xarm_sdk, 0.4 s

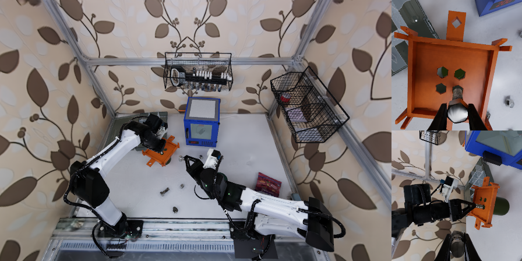R 223 -14 266, 81 56 -16, 2 -31 -95, 15. L 344 143 163, 27 -11 -96, -39 -92 0, 25. Camera -127 -61 895, 63 2 -78, 1 -100 -2
right.set_servo_cartesian([222.8, -14.3, 266.4, -99.8, -15.3, -52.5])
right.set_gripper_position(135)
left.set_servo_cartesian([344.2, 142.7, 163.2, 179.9, -17.0, -22.8])
left.set_gripper_position(230)

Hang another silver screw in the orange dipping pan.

right.set_servo_cartesian([241.8, -10.5, 316.2, -89.4, 0.0, -60.4])
right.set_gripper_position(0)
left.set_servo_cartesian([344.2, 142.8, 163.2, 180.0, -17.0, -22.9])
left.set_gripper_position(0)
